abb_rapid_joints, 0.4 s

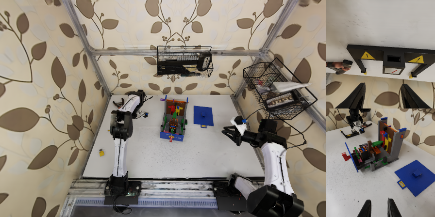R joints -25 59 52 -57 -61 -60, 246 -260 242, 57 70 -43, 77 -64 0, 21. L joints -8 134 116 -71 -32 83, 465 335 76, 6 53 -84, -100 1 -7, 53. Camera -127 70 889, 63 1 -78, 1 -100 -1
T_ROB_R: MoveAbsJ [-25.4,58.8,52.1,-57.1,-61.0,-60.4], vmax, fine, tool0;
T_ROB_R: g_MoveTo 20.7;
T_ROB_L: MoveAbsJ [-8.4,134.5,116.1,-71.4,-32.5,82.7], vmax, fine, tool0;
T_ROB_L: g_MoveTo 52.6;

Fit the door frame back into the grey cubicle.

T_ROB_R: g_MoveTo 21.1;
T_ROB_L: MoveAbsJ [-7.8,134.7,115.2,-73.9,-31.4,82.9], vmax, fine, tool0;
T_ROB_L: g_MoveTo 53.6;
